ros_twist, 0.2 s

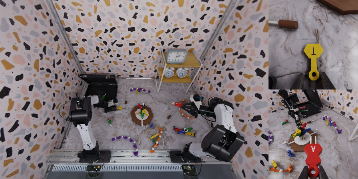R 256 -284 238, 45 81 -37, 86 -50 -5, 15. L 367 212 15, 15 -69 -71, -98 -18 -3, 30. Camera -129 62 879, 64 -2 -77, 0 -100 2

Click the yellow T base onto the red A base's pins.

right_twist: {linear: {x: 0.000, y: 0.000, z: 0.000}, angular: {x: 0.00, y: 0.00, z: 0.00}}
right_gripper: {position: 0.000}
left_twist: {linear: {x: -0.001, y: -0.006, z: 0.000}, angular: {x: -0.01, y: 0.02, z: 0.00}}
left_gripper: {position: 0.000}
